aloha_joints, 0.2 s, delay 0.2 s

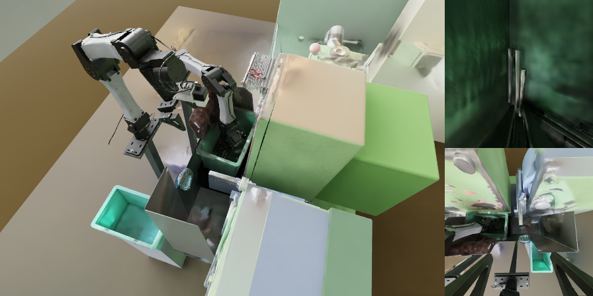R joints -14 77 99 -84 -5 -13, 276 -261 605, 47 -1 -88, -1 -100 1, 92. L joints -30 169 88 -29 -24 -37, 294 120 22, -6 51 -86, 1 -86 -51, 15. Camera 534 -695 1200, -17 50 -85, 95 31 -1
[-0.527, 2.943, 1.537, -0.501, -0.412, -0.642, 0.16, -0.246, 1.339, 1.720, -1.463, -0.088, -0.223, 1.00]

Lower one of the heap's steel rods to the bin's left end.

[-0.541, 2.762, 1.458, -0.532, -0.260, -0.767, 0.40, -0.246, 1.339, 1.720, -1.463, -0.088, -0.223, 1.00]
